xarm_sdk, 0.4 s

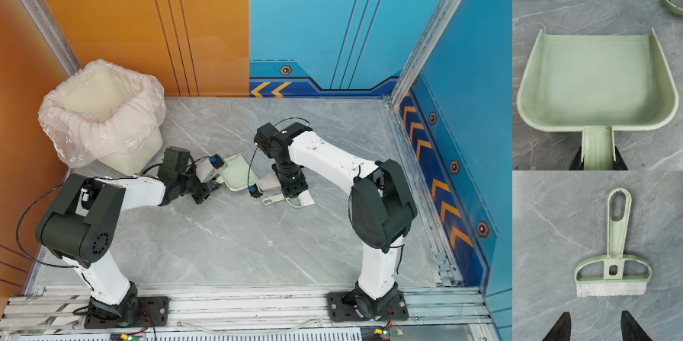R 303 -127 90, 6 -18 -98, 95 31 0, 40. L 356 97 36, 40 -61 -69, -85 -52 -3, 19. Camera -110 1 851, 53 -3 -85, -3 -100 2
right.set_servo_cartesian([302.9, -127.4, 89.5, 179.9, 10.9, 107.8])
right.set_gripper_position(373)
left.set_servo_cartesian([356.0, 96.6, 36.1, -177.4, -46.7, -60.5])
left.set_gripper_position(177)

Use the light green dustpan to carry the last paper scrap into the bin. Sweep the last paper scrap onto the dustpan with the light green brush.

right.set_servo_cartesian([302.8, -127.4, 89.5, 179.9, 10.9, 107.8])
right.set_gripper_position(377)
left.set_servo_cartesian([349.3, 93.9, 29.3, -180.2, -47.2, -59.4])
left.set_gripper_position(0)
